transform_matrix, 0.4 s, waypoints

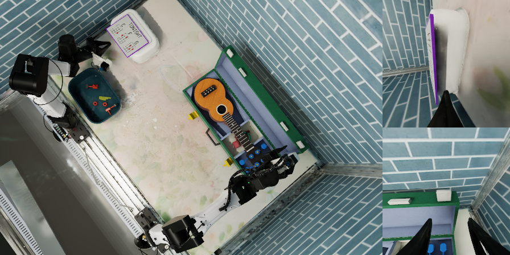R 606 -390 235, 95 -10 -29, -10 -99 1, 61. L 357 470 61, 92 -7 -37, -38 -2 -93, 0. Camera 307 -181 1269, 8 10 -99, 77 -64 0
right matrix: 0.285 -0.102 0.953 0.606 -0.022 -0.995 -0.100 -0.390 0.958 0.008 -0.285 0.235; gripper: 0.061
left matrix: -0.059 -0.376 0.925 0.357 -0.997 -0.024 -0.073 0.470 0.049 -0.926 -0.373 0.061; gripper: 0.000

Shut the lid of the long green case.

right matrix: 0.183 -0.067 0.981 0.611 -0.012 -0.998 -0.066 -0.383 0.983 0.000 -0.183 0.270
left matrix: -0.084 -0.319 0.944 0.365 -0.996 0.006 -0.087 0.471 0.022 -0.948 -0.318 0.077
